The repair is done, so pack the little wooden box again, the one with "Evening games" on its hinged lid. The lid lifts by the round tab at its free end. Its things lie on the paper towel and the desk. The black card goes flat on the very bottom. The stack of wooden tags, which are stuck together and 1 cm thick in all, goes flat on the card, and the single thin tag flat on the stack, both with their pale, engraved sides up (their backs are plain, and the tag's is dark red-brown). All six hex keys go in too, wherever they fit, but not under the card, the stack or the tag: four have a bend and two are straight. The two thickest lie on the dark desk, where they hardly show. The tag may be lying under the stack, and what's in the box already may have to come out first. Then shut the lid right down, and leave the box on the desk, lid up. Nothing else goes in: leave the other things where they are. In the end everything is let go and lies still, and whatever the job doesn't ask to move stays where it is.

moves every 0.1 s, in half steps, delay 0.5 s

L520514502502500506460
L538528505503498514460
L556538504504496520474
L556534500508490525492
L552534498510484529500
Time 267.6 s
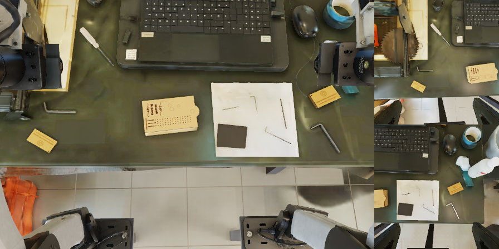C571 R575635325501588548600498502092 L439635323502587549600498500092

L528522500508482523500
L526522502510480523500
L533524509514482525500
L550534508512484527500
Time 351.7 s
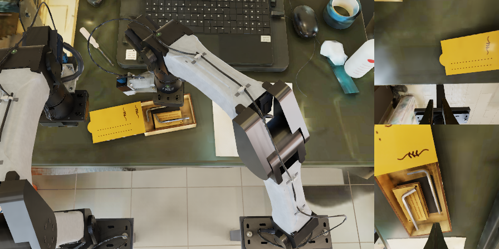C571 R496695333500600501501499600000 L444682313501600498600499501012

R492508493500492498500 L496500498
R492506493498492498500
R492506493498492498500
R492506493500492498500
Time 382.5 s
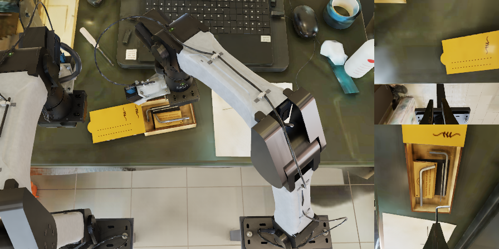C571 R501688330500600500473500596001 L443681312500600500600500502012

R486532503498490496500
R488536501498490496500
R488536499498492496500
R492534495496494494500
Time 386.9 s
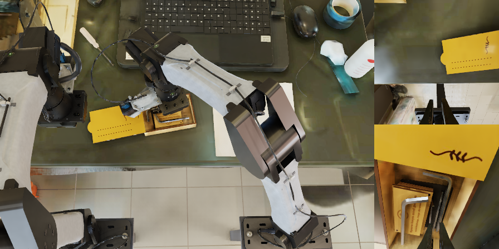C571 R496703331501600500461500592009 L443681312500600500600500502012

R503446510509502509500
R501428510513502511500
R517418511513504511500
R533414511511504511500
R560424508508508507516
R578436504504508504516
R576450498500508502508
R579462496500508500500
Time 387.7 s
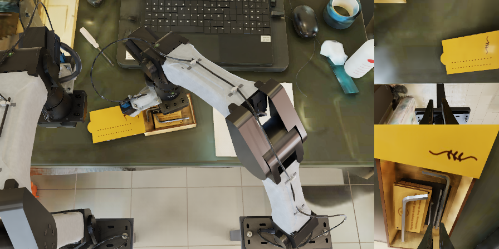C571 R496701332500600502461498592009 L443681312500600500600500502012

R583472494498508500500
R583478492498508500500
R585478494498510500500
R583478492500510500500
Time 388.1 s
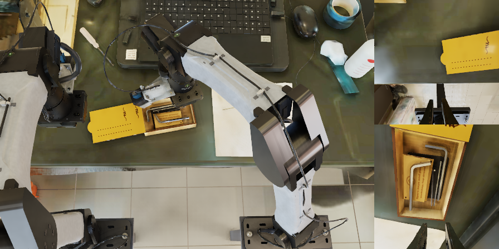C571 R505692333498600504465496594025 L443681312500600500600500502012

R579480492502510500500
R563492493504506502500
R546504495504504502500
R532510498
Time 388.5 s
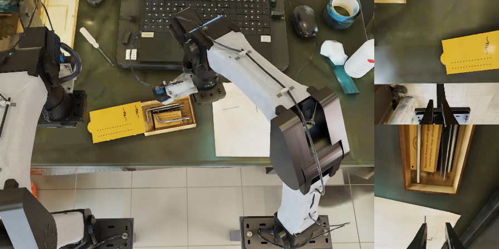C571 R518691333501600500470500595025 L443681312500600500600500502012

R526508498506502502500
R520500500506502502500
R516496499506502502500
R512494503508502505500
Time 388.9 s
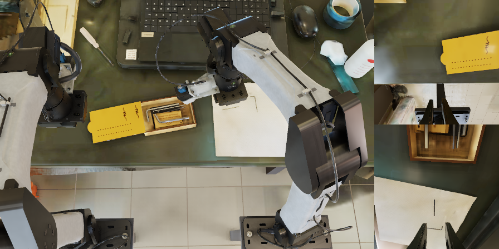C571 R529693332502600498476503597025 L443681312500600500600500502012

R510496501508502505500
R510496501506502502500
R510496501506502502500
R510494503506502502500
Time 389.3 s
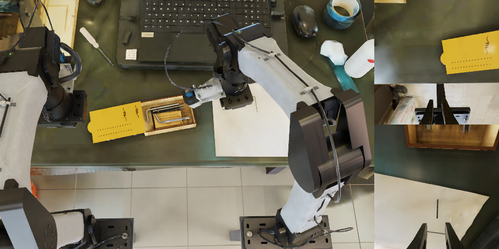C571 R533697331503600497476504597025 L443681312500600500600500502012

R510492501506502502500
R508488503506502502500
R506486502506502502500
R506484502506502502500
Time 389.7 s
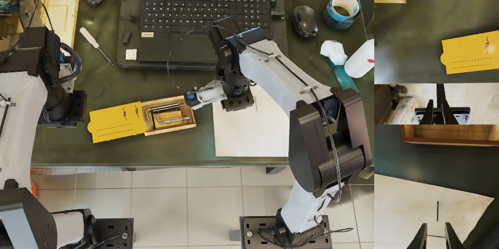C571 R534699331502600497476503597025 L443681312500600500600500502012

R506484502506502502500
R506484502506502502500
R506484502506502502500
R506484502506502502500
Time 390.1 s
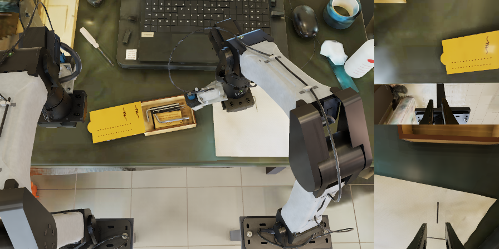C571 R534700331502600497476503597025 L443681312500600500600500502012

R504484502506502502500
R502488502
R502494502
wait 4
R502520500
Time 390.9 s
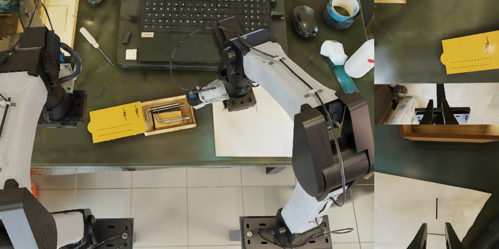C571 R534699332501600500477501597025 L443681312500600500600500502012

R502538500
R504542496
R505540492
R502540494
R503540490490500497500
R505540488488500497500
R505538488488500497500
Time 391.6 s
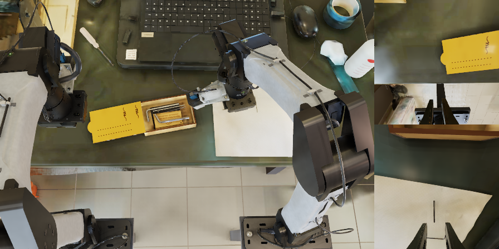C571 R535701332500600502477498597025 L443681312500600500600500502012

R503536488488500497500
R501536488486500495500
R501532490488500497500
R501532490488500497500
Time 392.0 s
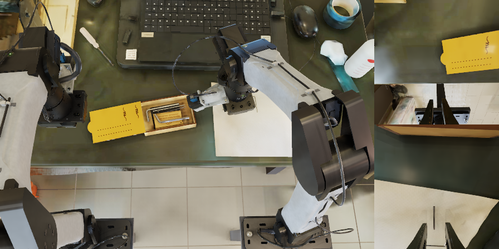C571 R535704332500600503477497597025 L443681312500600500600500502012

R501532488488500497500
R501532490488500497500
R501532488488500497500
R501530490488500497476
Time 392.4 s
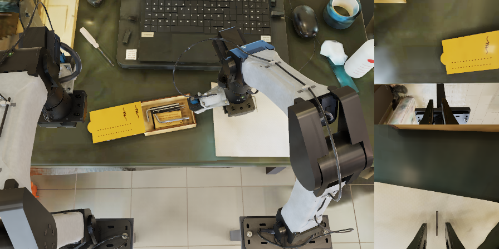C571 R536707332501600500477500597025 L443681312500600500600500502012

R501532488488500497476
R503532486488500497493
R503532484488500495500
R503532484486500495500
R503532484486500495500
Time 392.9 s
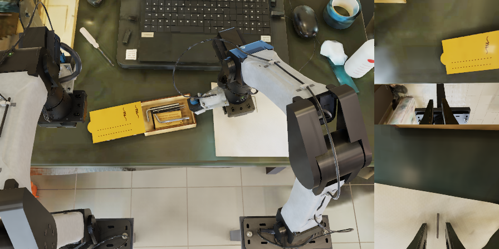C571 R535708332501600500477500597016 L443681312500600500600500502012

R503530484486500495500
R503530486488500497500
R501530486488500497500
R503530484488500495500
R503530484486500495500
R503530484486500495500
R503530486488500497500
R501530486488500497500
R503530484486500495500
R503530484486500495500
R503530486488500497500
R503530486488500497500
R503530486488500495500
R501516490492500497500
R498500498498500500500
R496482502502500502500
R494462506508500505500
R493446512512500505500
R493438512514500505500
R489436511510500505500
R485434511508500503500
R453426513506500502500
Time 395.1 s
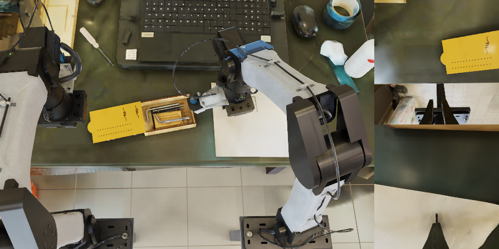C571 R535707332501600501477499597001 L443681312500600500600500502012

R423422510
R401440509502502502500
R397468504496506500500
R410496501490510497500
